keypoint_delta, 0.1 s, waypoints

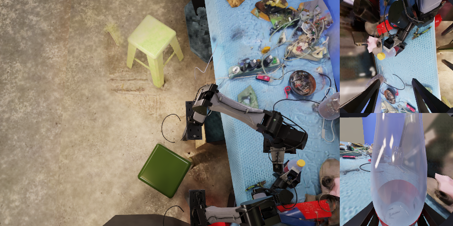R 589 1202 12, 66 9 74, 74 -21 -64, 60. L 454 1013 72, 46 83 -32, -86 51 8, 69. Camera 1290, 0 97 22, 100 0 0

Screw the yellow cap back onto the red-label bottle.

R491500509518485490502504490 L498498501498503501505497499
